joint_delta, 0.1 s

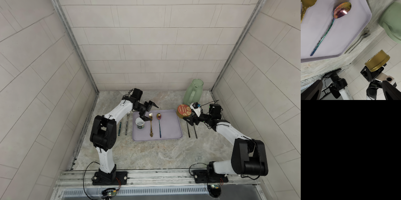R joints -6 80 43 -3 -49 -31, 360 -209 158, 56 70 -43, -78 63 2, 89. L joints -21 109 87 -42 45 -72, 365 34 167, 2 -78 -62, 63 -48 62, 91. Camera -124 73 891, 65 -2 -76, -2 -100 1

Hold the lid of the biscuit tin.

R589559490701417536496 L518588593451684250501
